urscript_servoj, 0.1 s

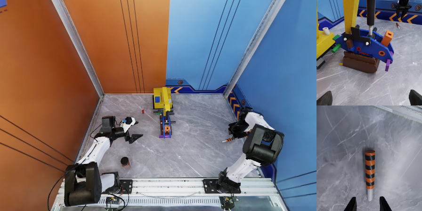R joints -26 102 73 -59 1 47, 286 -449 66, 2 -2 -100, -96 -28 -1, 29. L joints 5 71 37 -12 66 43, 278 175 178, 36 -89 -29, -93 -38 0, 95. Camera -128 55 874, 65 0 -76, 0 -100 0
servoj([-0.4518, 1.7845, 1.2664, -1.0276, 0.0137, 0.8195]) # right
rq_move(177) # right
servoj([0.0870, 1.2317, 0.6483, -0.2173, 1.1602, 0.7589]) # left
rq_move(0) # left

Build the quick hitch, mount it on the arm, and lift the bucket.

servoj([-0.4542, 1.7869, 1.2641, -1.0204, 0.0158, 0.8120]) # right
rq_move(176) # right
rq_move(1) # left
